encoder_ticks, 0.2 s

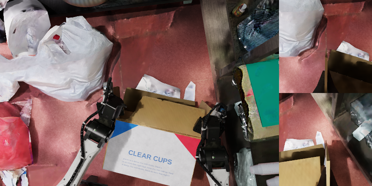R joints 14 103 85 -42 11 25, 447 -203 315, 53 -6 -85, -22 -97 -7, 3. L joints -16 105 89 -44 -17 -26, 454 199 316, 54 15 -83, 25 -97 -1, 3. Camera 444 4 1302, 5 9 -99, 18 -98 -8
2205,3220,3019,1572,2168,2328,3,1862,3248,3058,1552,1853,1755,3

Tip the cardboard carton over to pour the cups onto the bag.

2202,3280,3086,1458,2141,2331,0,1870,3297,3107,1454,1924,1828,0
